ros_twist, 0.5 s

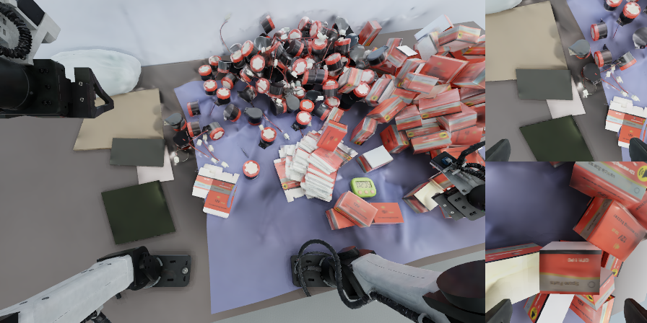R 194 -548 116, 50 -43 -75, 42 -64 65, 89. L 278 274 317, 50 0 -87, 0 -100 0, 94. Camera 58 -3 561, 41 0 -91, 0 -100 0

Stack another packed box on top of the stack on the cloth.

right_twist: {linear: {x: 0.006, y: 0.000, z: -0.006}, angular: {x: 0.00, y: 0.00, z: 0.00}}
right_gripper: {position: 0.089}
left_twist: {linear: {x: 0.000, y: 0.000, z: 0.000}, angular: {x: 0.00, y: 0.00, z: 0.00}}
left_gripper: {position: 0.094}
